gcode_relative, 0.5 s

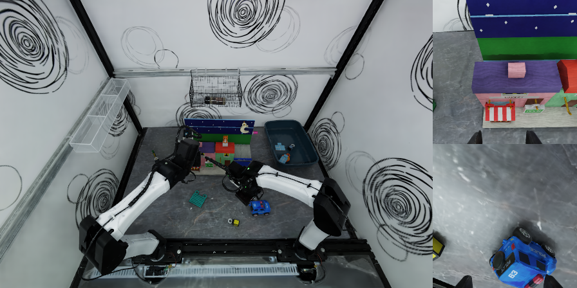R 204 -93 107, 8 -10 -99, 66 -74 13, 57. L 345 164 264, 81 -3 -58, -4 -100 -1, 34. Camera -128 55 890, 64 0 -77, -1 -100 0

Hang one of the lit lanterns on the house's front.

T1 G91 G1 X-53.5 Y64.3 Z-27.2 A-2.9 B8.2 C18.3 S57.2
T2 G91 G1 X-4.2 Y22.1 Z6.5 A-0.6 B-1.3 C2.0 S35.0
